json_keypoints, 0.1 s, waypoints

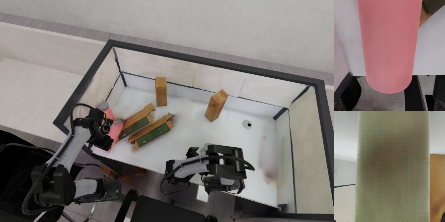R 122 -223 107, 57 -67 -48, 75 66 -3, 91. L 220 294 105, 4 7 -100, -42 -90 -9, 82. Camera -118 -24 982, 50 -3 -86, -7 -100 -1
{"right": {"points": [54.3, -142.5, 164.9, 80.7, -259.3, 108.8, 164.1, -185.8, 105.1]}, "left": {"points": [214.5, 285.1, 224.2, 198.6, 247.9, 100.3, 241.1, 340.3, 109.1]}}

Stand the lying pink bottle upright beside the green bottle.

{"right": {"points": [34.0, -109.7, 167.7, 49.7, -215.5, 89.8, 135.3, -143.9, 89.8]}, "left": {"points": [234.2, 279.7, 179.7, 216.5, 242.5, 56.1, 258.9, 334.5, 64.1]}}
